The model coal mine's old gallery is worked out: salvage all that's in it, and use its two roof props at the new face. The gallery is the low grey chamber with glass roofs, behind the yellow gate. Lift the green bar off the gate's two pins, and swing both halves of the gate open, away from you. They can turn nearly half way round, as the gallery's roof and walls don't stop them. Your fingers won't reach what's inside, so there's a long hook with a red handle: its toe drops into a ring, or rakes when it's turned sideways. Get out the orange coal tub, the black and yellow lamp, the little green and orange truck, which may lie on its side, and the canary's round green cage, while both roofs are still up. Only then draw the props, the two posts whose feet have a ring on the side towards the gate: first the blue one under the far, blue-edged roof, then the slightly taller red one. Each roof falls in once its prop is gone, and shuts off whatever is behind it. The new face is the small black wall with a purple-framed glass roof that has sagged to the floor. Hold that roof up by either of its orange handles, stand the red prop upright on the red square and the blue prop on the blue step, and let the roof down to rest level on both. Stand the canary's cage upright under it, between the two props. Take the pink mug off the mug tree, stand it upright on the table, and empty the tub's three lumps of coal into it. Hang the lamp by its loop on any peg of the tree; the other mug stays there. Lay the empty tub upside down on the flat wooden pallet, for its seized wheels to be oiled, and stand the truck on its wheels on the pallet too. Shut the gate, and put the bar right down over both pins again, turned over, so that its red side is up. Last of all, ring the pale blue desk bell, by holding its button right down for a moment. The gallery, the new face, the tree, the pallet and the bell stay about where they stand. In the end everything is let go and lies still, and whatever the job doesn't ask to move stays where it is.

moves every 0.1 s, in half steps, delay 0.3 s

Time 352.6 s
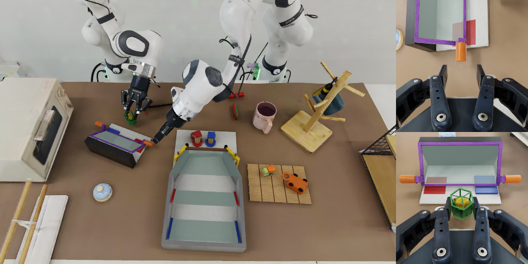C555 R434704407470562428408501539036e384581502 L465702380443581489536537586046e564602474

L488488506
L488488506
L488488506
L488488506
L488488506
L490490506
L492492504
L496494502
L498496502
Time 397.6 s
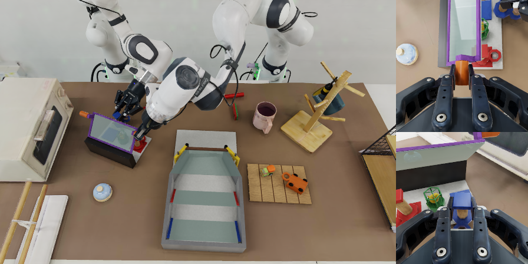C555 R418701403441549436425497566029e392581495 L451685372448585506538517591021e557616463

R482498476496498492490
R490496472496498494490
R492494470496498494490
R492498470496498496490
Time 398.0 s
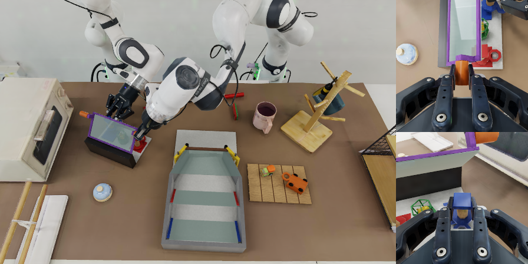C555 R413703400442550436425498566029e390581494 L451685372448585506538517591021e557616463

R494500472
R494504472
R496502478
R498504482494498498490
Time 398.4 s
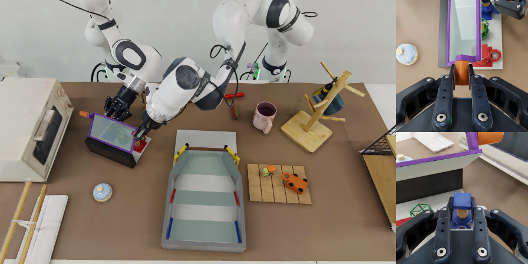C555 R412703397443551436425499566029e390581494 L451685372448585506538517591021e557616463

R500508486494498498490
R500510488494498498490
R500506488494498498490
R500504490494500496490
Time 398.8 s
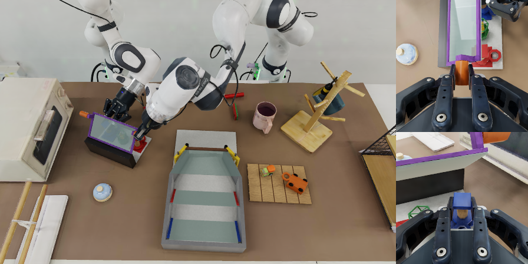C555 R411705396443551436425498566029e393581493 L451685372448585506538517591021e557616463

R502504494496500496490
R502504496
R502504496
R502504496
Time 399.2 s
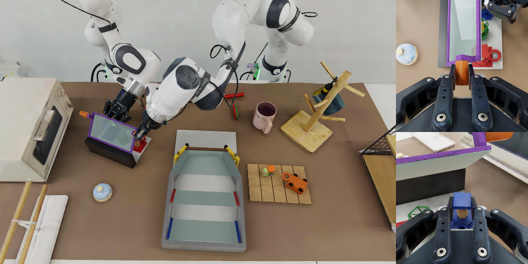C555 R411705395442550435425498566029e395581492 L451685372448585506538517591021e557616463

R502504496
R502504496
R502504496
R502504498
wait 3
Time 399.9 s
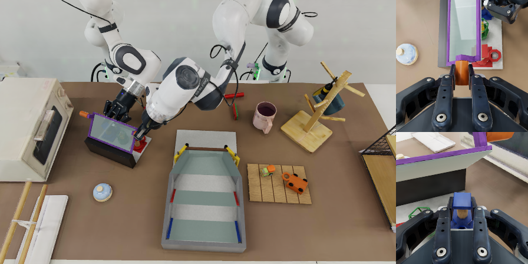C555 R411705394443550435425500566029e395581492 L451685372448585506538517591021e557616463

hold
R500502502500498500521
R500502502500498500521
R500502502500498500521
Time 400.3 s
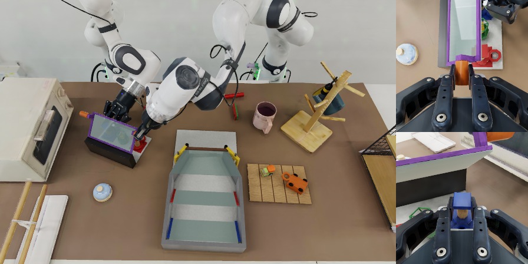C555 R411705394443550435425500566029e396581492 L451685372448585506538517591021e557616463

R500502502498498500516
hold
hold
R498498502
